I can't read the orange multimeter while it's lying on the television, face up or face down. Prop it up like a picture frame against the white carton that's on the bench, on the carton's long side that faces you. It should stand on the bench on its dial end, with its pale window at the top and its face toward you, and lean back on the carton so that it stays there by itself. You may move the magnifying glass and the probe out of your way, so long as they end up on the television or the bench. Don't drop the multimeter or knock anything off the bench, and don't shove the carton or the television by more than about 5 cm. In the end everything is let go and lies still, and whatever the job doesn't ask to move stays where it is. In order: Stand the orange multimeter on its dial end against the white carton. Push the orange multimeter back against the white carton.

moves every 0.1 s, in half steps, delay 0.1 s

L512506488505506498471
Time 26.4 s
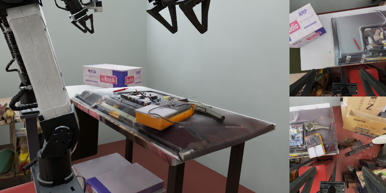C513 R524499394543587523549499413094 L439500551541587525548503412094

L523512478511510496471
L540520461519518493485
L548512451526520485500
L554504448533522480500
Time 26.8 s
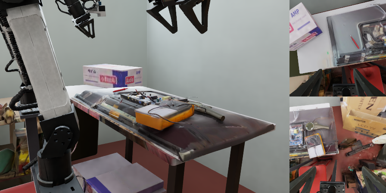C513 R524499394543587523549499413094 L443506546541588523540505408066

L558502449537520477500
L550496466532514477500
L548498467532512477500
L549498463533512475500
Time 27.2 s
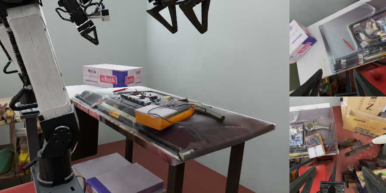C513 R524499394543587523549499413094 L451511535549583527524517404066

L543496462530512476500
L543494458530512476500
L545494459531512475500
L540492459529510476500
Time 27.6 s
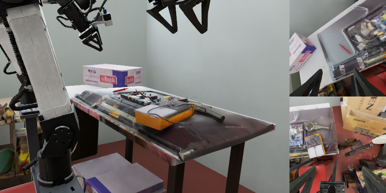C513 R524499394543587523549499413094 L457515526556577531513529405066

L538494454529512476500
L538492454529512474500
L535492456527510475500
L535492452529512474500
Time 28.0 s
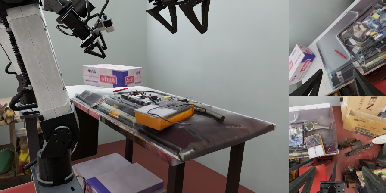C513 R524499394543587523549499413094 L462520515564570533502541409066

L536492448531512475500
L534496449529512476500
L533500447530512478500
L534506443531514479500
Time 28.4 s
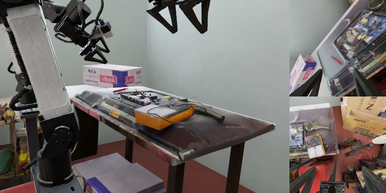C513 R524499394543587523549499413094 L466523505572560534496553415066

L532504444531514481500
L533506440531514481500
L532504438531512481500
L530504439529512480500
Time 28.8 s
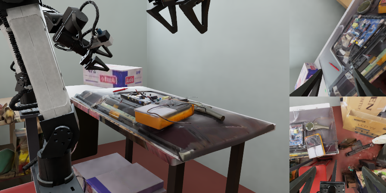C513 R524499394543587523549499413094 L469528494579552534489565425066

L529506436529512480500
L527504435529514480500
L527502435529512480500
L527504431528514482500
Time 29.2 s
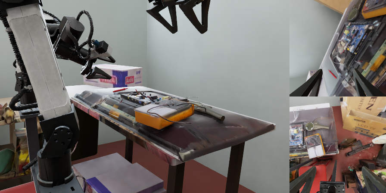C513 R524499394543587523549499413094 L473532482584544531484576437066

L527504429529514480500
L527504431528514482500
L526506428528514482500
L526506426528514482500
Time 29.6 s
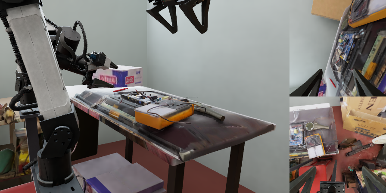C513 R524499394543587523548499413094 L476537470589535528481585451066

L524502427526512481500
L528498423526514481500
L532490418525514478500
L535484417523514478500
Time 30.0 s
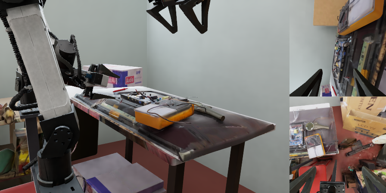C513 R524499394543587523549499413094 L479544458593529524479593469066

L537482412521514477500
L537480412521514477500
L537482413521514479500
L539488414522512479500
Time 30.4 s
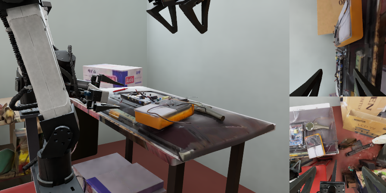C513 R524499394543587523549499413094 L484548446596520518482597485066

L539492414522512479500
L534492425519510482500
L531498435517510486500
L529498445512508488500
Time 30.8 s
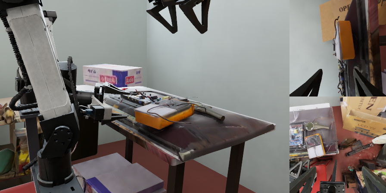C513 R524499394543587523548499413094 L489551434598513514487599500066

L528500447509508489500
L521500459506506492500
L516502465503506493500
L517502468501506494500
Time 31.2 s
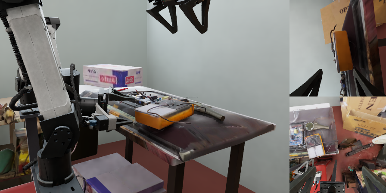C513 R524499394543587523548499413094 L493553429599510513489599507066

L517504468499504493500
L515508472498504495500
L511504476498504495500
L510504478495504496500
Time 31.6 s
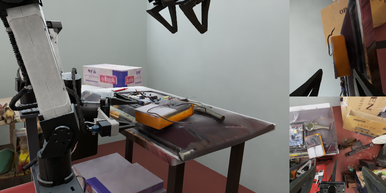C513 R524499394543587523548499413094 L495555427599509513490599510066

L512504479495504496500
L514506478495504496500
L513506482495504496500
L510502483495504496500
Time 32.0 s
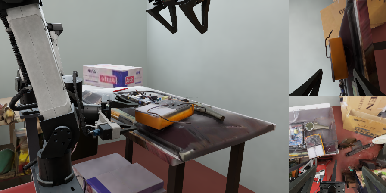C513 R524499394543587523548499413094 L495557426599509513490599510066

L509496484495504496500
L507492484494504495500
L507494485494502495500
L507494485495504496500
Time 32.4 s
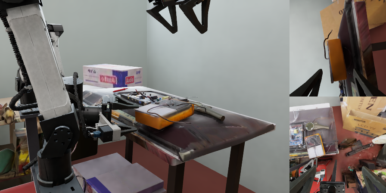C513 R524499394543587523548499413094 L496557425599508512490599511066

L508494488495502496500
L508496488495502496500
L506494487494502495500
L512496488494502495500
L518496490494502495500
L524496491492500494500
L526494492492500494500
L535494496490498493500
L542494504491496491500
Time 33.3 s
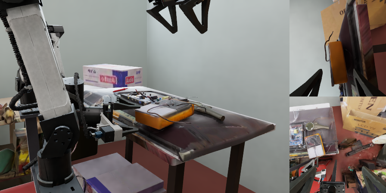C513 R524499394543587523548499413094 L497557424599508513491599509065

L546498505491494491500
L545498507491494491500
L540496505492496494500
L538494504492496494500
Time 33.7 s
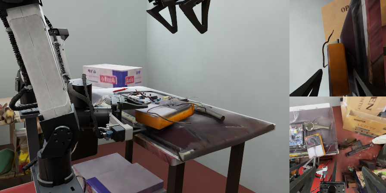C513 R524499394543587523548499413094 L503557425599506516493600506065

L534494502492496494500
L530500501494498495500
L522506501
L515508500
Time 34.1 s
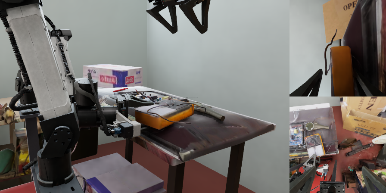C513 R524499394543587523548499413094 L506556426598504518495600504065

L512504499497500497460
L512502497497500497460
L512502497497500497460
L512502497497500497462
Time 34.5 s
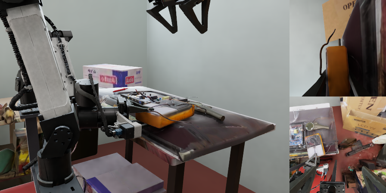C513 R524499394543587523548499413094 L507557426598504519495600504038

L510502498497502497462
L510502498496502498462
L510490498495502496490
L510476498494502495490
L512458499491500491490
L511442500487500490490
L508418510482498486490
L507394519477496483490
L504372541471490481490
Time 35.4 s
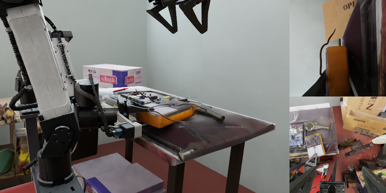C513 R524499394543587523548499413094 L507557426598504519495600504038

L502352560465486475490
L503356552465488475490
L501354571462482472490
L496358588459476473490
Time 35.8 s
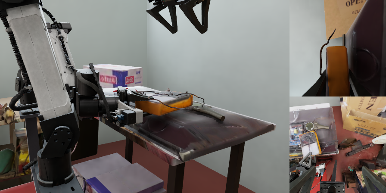C513 R524499394543587523548499413094 L507549432598503522497600499038

L490364601457474474490
L493378578461478474490
L492380576463478475490
L489392568465480475490
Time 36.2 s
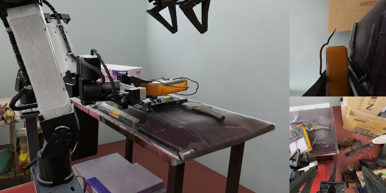C513 R524499394543587523548499413094 L506539444595502532502599489038

L486398570468482479490
L489398569468482479490
L491400564470484478490
L491408555472486479490
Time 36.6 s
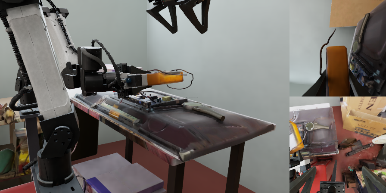C513 R524499394543587523548499413094 L505534452592502538506598482038

L492422538478490481490
L492428533480490482490
L492428532481492483490
L492426533480492482490
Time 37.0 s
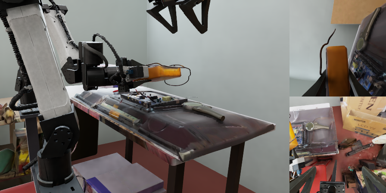C513 R524499394543587523548499413094 L505531456591502542508597478038

L493422536480490482490
L493418536478490481490
L491420535480490482490
L491424531482492481490
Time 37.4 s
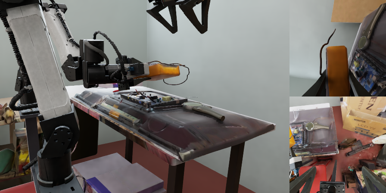C513 R524499394543587523548499413094 L505530459590502544509597476038

L492430527482494481490
L492434523484494482490
L493434521484494482490
L494432519484494482490
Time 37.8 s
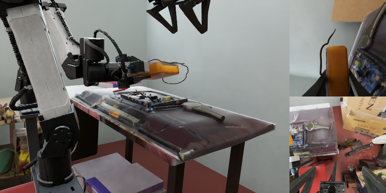C513 R524499394543587523548499413094 L504529460589502545510596476038

L494432519484496482490
L494432517484496482490
L494432517484496482490
L494432517484496482490
L491430540479490479490
L487428562472486479490
L483428587467480476490
L479438600464476477490
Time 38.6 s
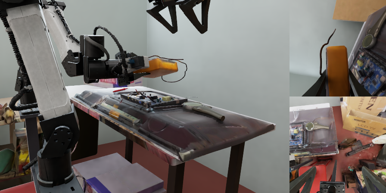C513 R524499394543587523548499413094 L504526465588502547513595471038

L480452583470478480490
L477460582469478482490
L475464581469478482490
L471462590469476482490
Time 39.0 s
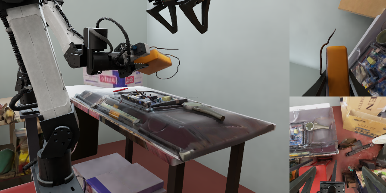C513 R524499394543587523548499413094 L502522478582503556523589461038

L467458599468472479490
L463458602469470477490
L462464595470470478490
L460468594470468478490
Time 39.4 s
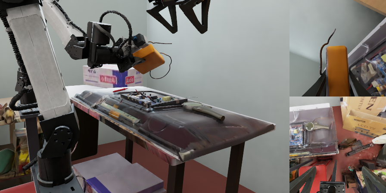C513 R524499394543587523548499413094 L498519492575507565533582454038

L456470592470468478490
L455472590474468480490
L451470590474466480490
L446472592474464480490
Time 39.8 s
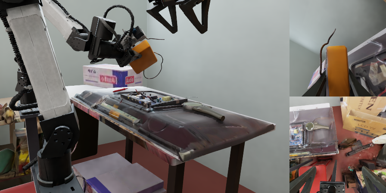C513 R524499394543587523548499413094 L494517505566511574545573449038

L447472584479464479490
L446464585479462478490
L444456585479460473490
L448450577482462472490
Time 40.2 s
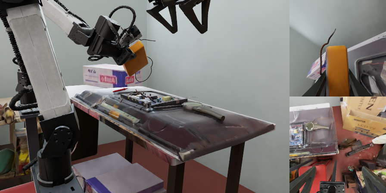C513 R524499394543587523548499413094 L488519518556518581555566448038

L442444579483460470490
L440444580483458470490
L444448571486462472490
L439450573486460472490
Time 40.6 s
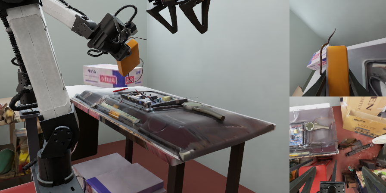C513 R524499394543587523548499413094 L482518529543523587568555452038

L434454573486460472490
L441454563489464475490
L437452566490462474490
L432454568490460474490
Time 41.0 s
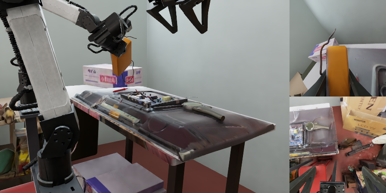C513 R524499394543587523548499413094 L475517540530528591580545460038

L441452559493464477490
L435454563493462477490
L432456564493460477490
L440460554496466480490
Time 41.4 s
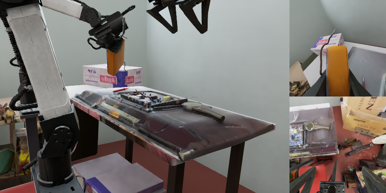C513 R524499394543587523548499413094 L468516549517535592589534471038

L434462558496462480490
L432464559496460480490
L444464547498466484490
L439466554498464484490
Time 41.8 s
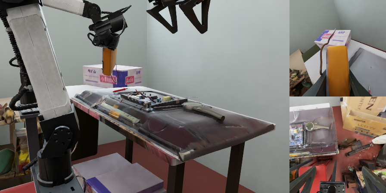C513 R524499394543587523548499413094 L460515558504542591596523485038

L438474555497462483490
L449476545497468488490
L444476552497464488490
L443482553495462487490
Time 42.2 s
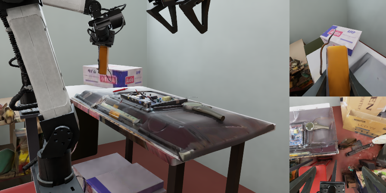C513 R524499394543587523548499413094 L452515566493548588599513501038

L436490564491456485490
L429496571489450486490
L431502566489452486490
L436504559489452486490
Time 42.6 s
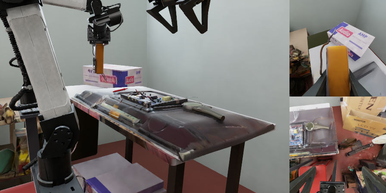C513 R524499394543587523548499413094 L443515576480556580597502522038

L437508557487452485490
L439508558487452485490
L440512556487452485490
L440516554487452485490
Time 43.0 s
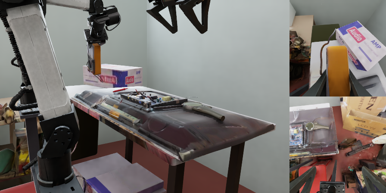C513 R524499394543587523548499413094 L435518587469566569589493546038

L444520552487452485490
L445522550486452487490
L450526548485454489490
L454530545485456489490
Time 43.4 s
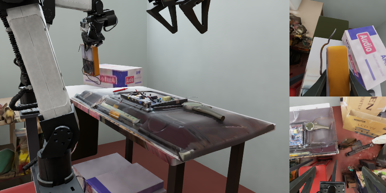C513 R524499394543587523548499413094 L427522597462574555574487567038

L463536538483462494490
L472540529483470499490
L480532515485478504490
L484528506485486509490
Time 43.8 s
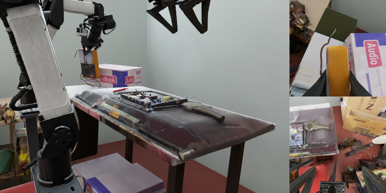C513 R524499394543587523548499413094 L424529605460581543559487580038

L486520502489490510490
L483518503490492513490
L481516503490492513490
L480510500490494513490
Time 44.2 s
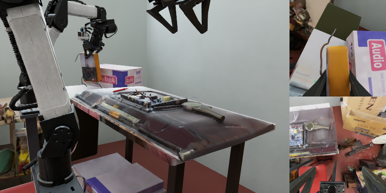C513 R524499394543587523548499413094 L425533607459583539556489582038

L481508498492496514490
L482508496492496514490
L481510498491496516490
L483514499491496516490
